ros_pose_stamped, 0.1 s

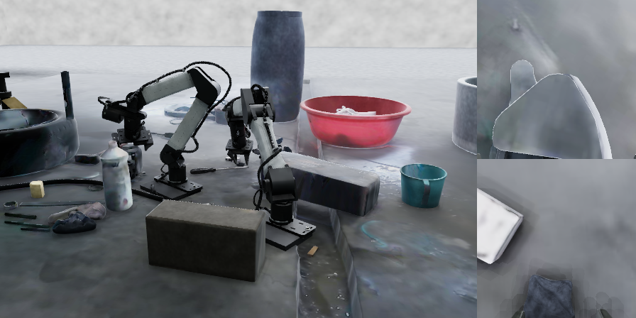R 328 215 21, 32 15 -94, 45 -90 1, 44. L -44 434 112, 27 52 -81, 90 -44 2, 92. Camera -885 -864 558, 71 64 -31, 67 -74 0
right_pose: {position: {x: 0.3278, y: 0.2151, z: 0.0210}, orientation: {x: -0.958, y: -0.226, z: -0.174, w: 0.035}}
right_gripper: {position: 0.0441}
left_pose: {position: {x: -0.0444, y: 0.4338, z: 0.1119}, orientation: {x: -0.805, y: -0.507, z: -0.266, w: 0.153}}
left_gripper: {position: 0.0925}

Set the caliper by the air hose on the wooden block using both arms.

right_pose: {position: {x: 0.3260, y: 0.1919, z: 0.0803}, orientation: {x: -0.962, y: -0.189, z: -0.193, w: 0.033}}
right_gripper: {position: 0.0448}
left_pose: {position: {x: -0.0482, y: 0.4435, z: 0.1046}, orientation: {x: -0.810, y: -0.502, z: -0.254, w: 0.166}}
left_gripper: {position: 0.0926}
